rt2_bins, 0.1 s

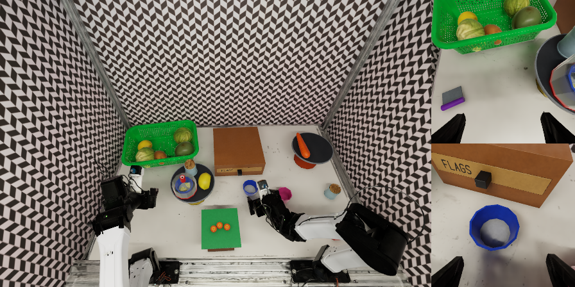R 279 -120 51, 80 23 -55, 31 -95 6, 93. L 241 338 186, 71 -5 -70, -9 -100 -2, 83. Camera -111 55 892, 63 1 -77, 0 -100 -2

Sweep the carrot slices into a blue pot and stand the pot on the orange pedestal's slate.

0 124 129 123 128 125 128 0 127 143 112 127 123 140 10
